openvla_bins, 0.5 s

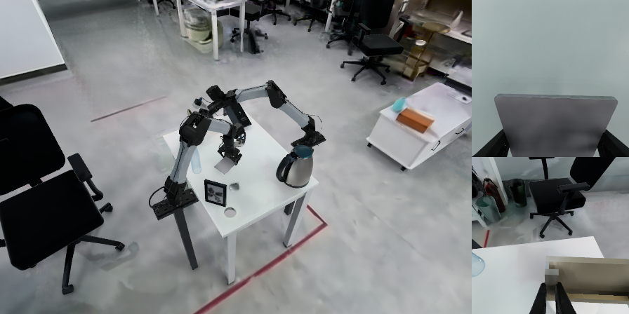R -226 -210 1471, -81 58 12, -39 -68 62, 11. L -32 17 1460, 3 66 75, 77 46 -44, 86. Camera 1116, 1 -69 -73

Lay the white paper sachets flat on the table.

128 128 128 127 128 127 0 128 132 133 129 128 128 199
